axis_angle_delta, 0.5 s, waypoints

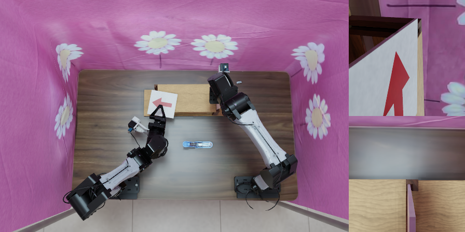R 380 -126 210, 48 0 -88, 0 -100 0, 3. L 299 115 133, 93 -17 -33, 32 -8 94, 94. Camera 82 57 1314, 17 0 -99, 0 -100 0

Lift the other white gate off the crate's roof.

right position: 0.0 0.0 -0.2; rotation: 0.57 -0.79 -0.21 0.5; gripper: 0.0
left position: 0.1 -0.2 0.4; rotation: -0.87 -0.49 0.00 1.1; gripper: 9.4
